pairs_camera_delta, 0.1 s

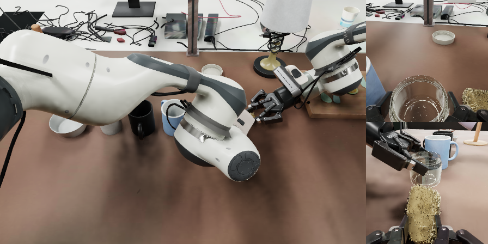R 222 -16 878, -86 48 19, -27 -73 63, 41. L 81 -17 835, -11 -31 95, 99 -11 8, 83. Camera 676, -1 -65 -76

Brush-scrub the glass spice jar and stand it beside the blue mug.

R: position x=-3 y=-1 z=+1 rotation rx=+0.1 ry=-0.1 rz=+0.0 grip=-39 | L: position x=+4 y=+2 z=+2 rotation rx=+0.1 ry=+0.5 rz=+0.2 grip=-40
